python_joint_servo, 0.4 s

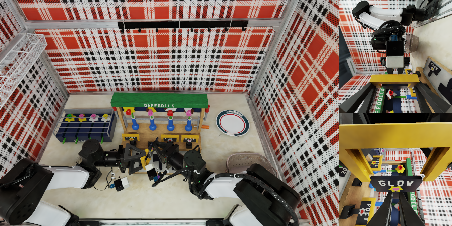R joints 46 82 20 61 -2 -91, 270 -15 201, 66 75 -3, 2 2 100, 13. L joints -27 86 21 66 65 88, 206 28 203, -2 -100 1, -2 -1 -100, 77. Camera -130 -72 877, 64 1 -77, 0 -100 -1
right.servo_j([0.805, 1.439, 0.348, 1.065, -0.043, -1.580])
right.gripper.move(0.013)
left.servo_j([-0.464, 1.506, 0.363, 1.156, 1.131, 1.540])
left.gripper.move(0.077)

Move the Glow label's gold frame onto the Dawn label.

right.servo_j([0.806, 1.446, 0.348, 1.077, -0.065, -1.588])
right.gripper.move(0.000)
left.servo_j([-0.463, 1.474, 0.337, 1.143, 1.152, 1.540])
left.gripper.move(0.036)
